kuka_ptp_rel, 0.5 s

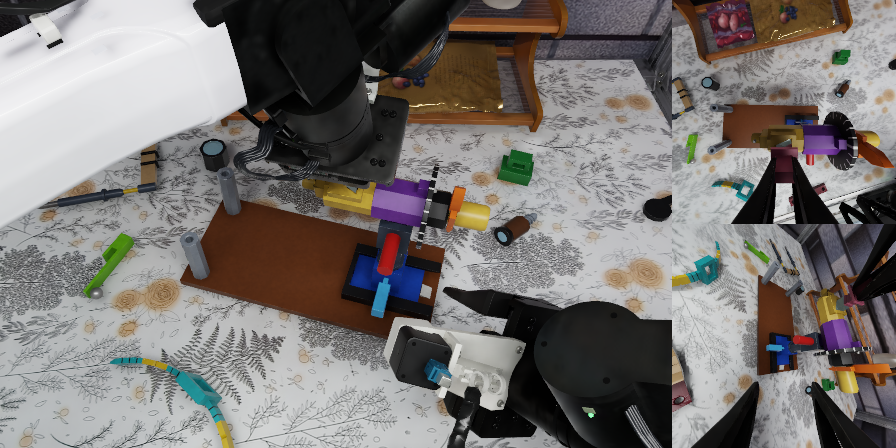R joints 66 41 29 -24 26 -32, 172 -103 162, 69 48 -54, 71 -30 64, 55. L joints -53 109 115 -73 -15 -34, 301 -15 233, 44 -14 -89, -27 -96 2, 18. Camera -30 4 590, 59 -2 -81, -2 -100 1

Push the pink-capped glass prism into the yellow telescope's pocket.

R: GRIP(54.7)
L: PTP_REL {A1 0.03, A2 -3.58, A3 -12.59, A4 10.77, A5 -1.09, A6 0.90}
L: GRIP(0.0)
